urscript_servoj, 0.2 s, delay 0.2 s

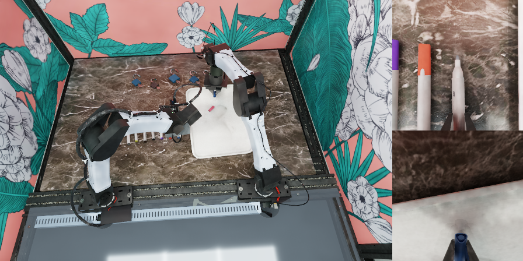R joints 19 143 129 -77 0 28, 456 -158 29, -2 0 -100, -19 -98 0, 11. L joints -58 111 67 -31 -26 -58, 287 26 15, 48 7 -87, 12 -99 -2, 11. Camera -193 -45 888, 47 -1 -88, -6 -100 -2
servoj([0.3298, 2.4955, 2.2449, -1.3391, 0.0023, 0.4965]) # right
rq_move(225) # right
servoj([-1.0202, 1.9422, 1.1728, -0.5362, -0.4587, -1.0062]) # left
rq_move(224) # left

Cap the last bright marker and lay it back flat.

servoj([0.3460, 2.2794, 2.0070, -1.1870, -0.0535, 0.6338]) # right
rq_move(255) # right
servoj([-0.9411, 1.7814, 1.1548, -0.5677, -0.2598, -0.8204]) # left
rq_move(255) # left
